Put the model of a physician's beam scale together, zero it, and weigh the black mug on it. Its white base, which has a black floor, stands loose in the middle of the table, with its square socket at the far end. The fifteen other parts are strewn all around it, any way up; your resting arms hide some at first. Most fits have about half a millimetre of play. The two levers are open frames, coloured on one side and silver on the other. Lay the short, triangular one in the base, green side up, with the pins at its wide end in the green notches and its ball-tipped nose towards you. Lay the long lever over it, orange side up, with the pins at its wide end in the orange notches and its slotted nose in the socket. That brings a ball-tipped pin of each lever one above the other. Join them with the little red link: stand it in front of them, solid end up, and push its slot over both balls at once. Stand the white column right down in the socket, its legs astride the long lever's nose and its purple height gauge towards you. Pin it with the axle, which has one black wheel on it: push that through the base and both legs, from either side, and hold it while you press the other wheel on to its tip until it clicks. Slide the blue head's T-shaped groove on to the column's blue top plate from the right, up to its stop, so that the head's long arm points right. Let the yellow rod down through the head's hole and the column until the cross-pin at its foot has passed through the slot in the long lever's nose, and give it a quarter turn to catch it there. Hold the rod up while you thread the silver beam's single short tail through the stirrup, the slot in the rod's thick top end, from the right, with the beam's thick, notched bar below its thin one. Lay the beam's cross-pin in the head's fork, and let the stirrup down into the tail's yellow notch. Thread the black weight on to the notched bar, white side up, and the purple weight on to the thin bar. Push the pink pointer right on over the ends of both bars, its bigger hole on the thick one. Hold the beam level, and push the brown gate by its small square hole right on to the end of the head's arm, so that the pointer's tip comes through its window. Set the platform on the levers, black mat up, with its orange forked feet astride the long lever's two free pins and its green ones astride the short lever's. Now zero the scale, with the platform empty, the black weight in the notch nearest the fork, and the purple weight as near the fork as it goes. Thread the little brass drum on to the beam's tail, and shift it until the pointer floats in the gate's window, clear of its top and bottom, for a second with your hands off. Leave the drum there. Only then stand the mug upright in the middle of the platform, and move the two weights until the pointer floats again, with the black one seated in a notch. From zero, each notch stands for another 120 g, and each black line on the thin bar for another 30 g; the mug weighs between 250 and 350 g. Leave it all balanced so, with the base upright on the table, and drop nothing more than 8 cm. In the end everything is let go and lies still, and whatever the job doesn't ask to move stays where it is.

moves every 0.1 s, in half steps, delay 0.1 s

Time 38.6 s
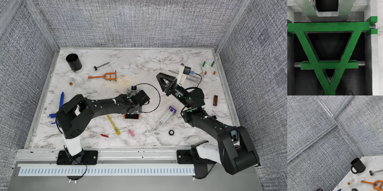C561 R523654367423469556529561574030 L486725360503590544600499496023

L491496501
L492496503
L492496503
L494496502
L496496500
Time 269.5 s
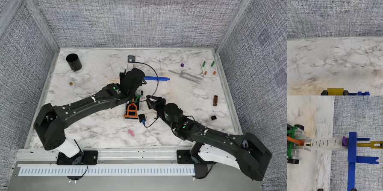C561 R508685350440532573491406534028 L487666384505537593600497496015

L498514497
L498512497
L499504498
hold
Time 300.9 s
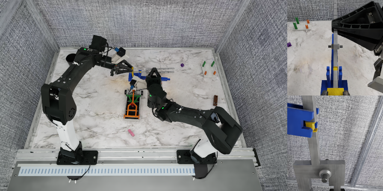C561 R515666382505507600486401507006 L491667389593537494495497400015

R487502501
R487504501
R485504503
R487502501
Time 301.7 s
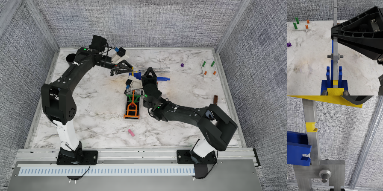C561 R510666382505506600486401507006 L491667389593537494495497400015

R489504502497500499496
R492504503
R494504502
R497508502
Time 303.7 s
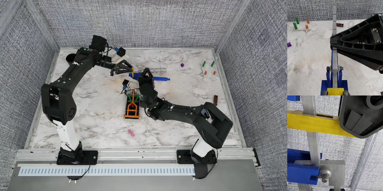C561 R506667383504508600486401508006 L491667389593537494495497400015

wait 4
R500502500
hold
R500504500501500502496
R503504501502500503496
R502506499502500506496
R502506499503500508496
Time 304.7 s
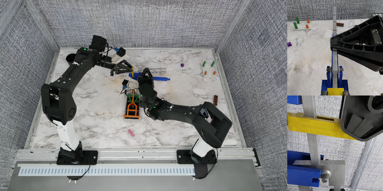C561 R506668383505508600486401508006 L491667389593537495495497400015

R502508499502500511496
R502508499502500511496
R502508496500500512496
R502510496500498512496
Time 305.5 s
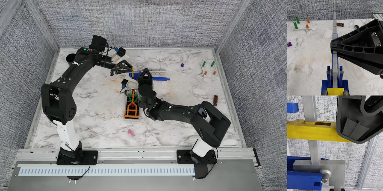C561 R505668383504507600495400508006 L491667389593537495496497400015

R505516497501498509496
R505514497500498507496
R505514497
R505514497
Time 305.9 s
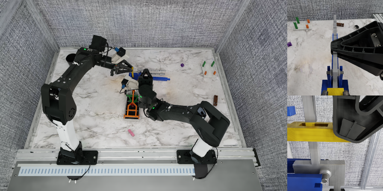C561 R505669383504507600499400507006 L491667389593537495496497400015

R505512497
R505512497
R503512498
R502512499
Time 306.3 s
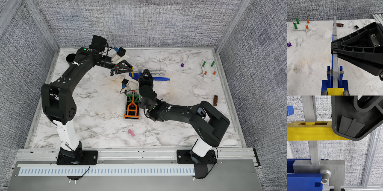C561 R506669383503506600502400506006 L491667389593537495495497400015

R502510499
R500510500497500495496
R500500500500500500496
hold
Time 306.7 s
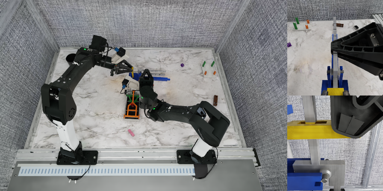C561 R506669383503505600503400505006 L491667389593537494495497400015

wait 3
R502500499
R503498501
hold
R504500500
R504500500
R504500500
R506500498
R506500498
R506502498
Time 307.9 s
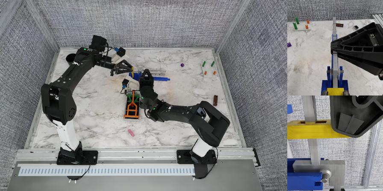C561 R506669383502505600503400505006 L491667388593537494495497400015

R506502498
R506502498
R506502498
R500500500500500500496
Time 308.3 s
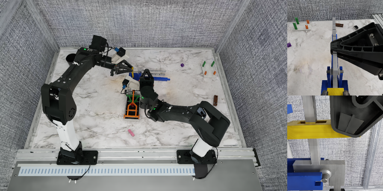C561 R506669383502505600503400505006 L491667388593537494495497400015

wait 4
R500498500
hold
R500496500
R496486500
R496486500
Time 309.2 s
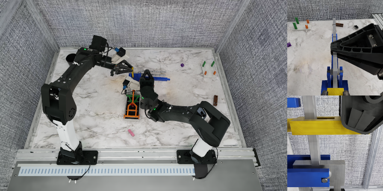C561 R506670383503506600502400506006 L491667388593537494495497400015

R497486499
R498486501
R498486501
R498486501
R500486500
R500486500
R500488500
R498488501
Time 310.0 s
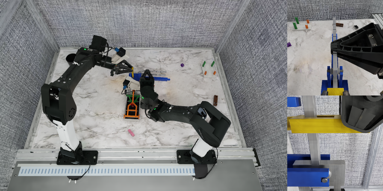C561 R507670383503506600501400506006 L491667388593537494495497400015

R498488501
R498488501
R500490500
R500490500
R500490500
R500492500
R500492500
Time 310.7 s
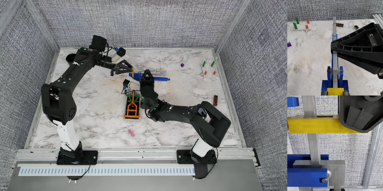C561 R507670383503506600502400506006 L491667389593537494495497400015

R500494500
hold
hold
hold
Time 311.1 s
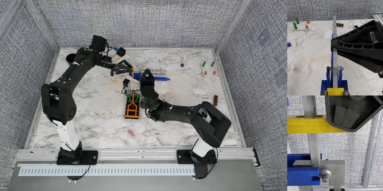C561 R507668383503505600503400505006 L491667389593537494495497400015

hold
R500504500
R500504500
R500504500
R498506501
R499506503
R498508501
R498508501
R499508503
R498510501
R498512501
R501512502
R500514500
R500516500
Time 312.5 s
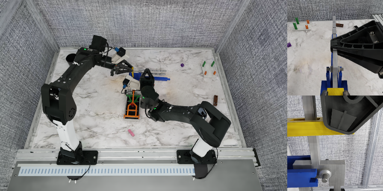C561 R506668383502504600504400504006 L491667389593537494495497400015

R501516502
R500518500
R500518500
R501518502
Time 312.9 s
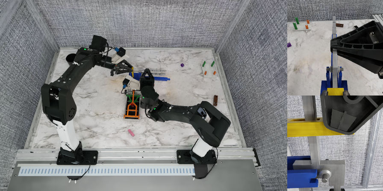C561 R506668383502504600504400504006 L491667389593537494495497400015

R501516502
R500516500
R501516502497500495496
R501514502497500495496
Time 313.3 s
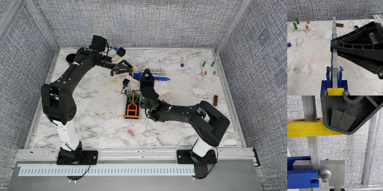C561 R506669383502503600505400503006 L491667389593537494495497400015

R500512500
R502506499
R502506499
R500506500
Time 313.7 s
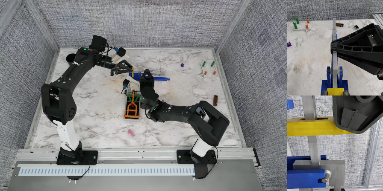C561 R507670383502504600504400504006 L491667389593537495495497400015

hold
hold
hold
hold
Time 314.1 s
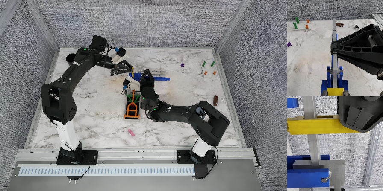C561 R507670383502505600503400504006 L491667389593537494495497400015

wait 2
L500500500
L500502500
hold
L500504500
L500504500
L500506500
L502506499
L500508500
L500508500
L501508502
L503508501
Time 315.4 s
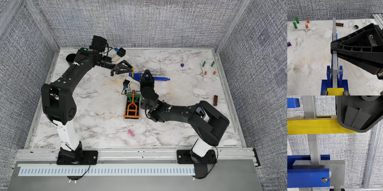C561 R507670383502505600503400505006 L491668389593537494495497400015

L501508502
L501508502
L501508502
L501508502
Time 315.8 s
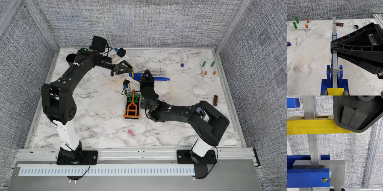C561 R507670383502505600503400505006 L491668389593537494495497400015

L501508502
L500506500
hold
hold
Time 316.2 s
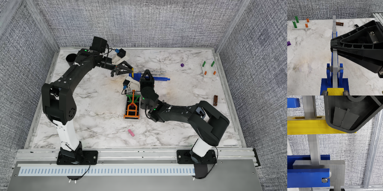C561 R507670383502505600503400505006 L491669389593537494495497400015

hold
hold
hold
R500500500498500501514 L500500500501498502517
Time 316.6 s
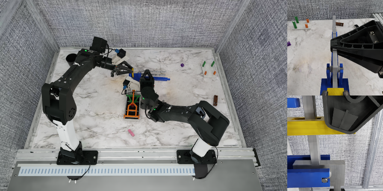C561 R507670383502505600503400505006 L491669389593536494495497400015

R500500500498500501512 L500500500501498502518
R500498500498500501510 L498498501501498502515
R500494500 L498492504
R500490500503500505500 L499492503
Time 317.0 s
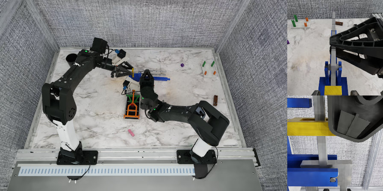C561 R506672383502506600500400506017 L491671388593537494495495400032

R502490499504500507500 L499492503
R502490499503500505500 L499492503
R502490499503500505500 L499492503
R502492499 L499492503
